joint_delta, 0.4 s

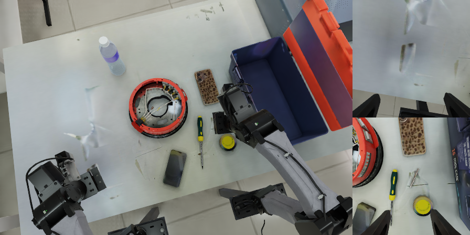R joints 15 80 71 -61 5 22, 301 -158 162, 34 1 -94, -12 -99 -5, 58. L joints 26 70 65 -70 5 14, 219 326 162, 24 4 -97, 20 -98 1, 89. Camera 153 49 949, 24 -7 -97, -26 -97 0

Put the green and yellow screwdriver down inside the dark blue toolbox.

R576598494546543624499 L500500500500500500501
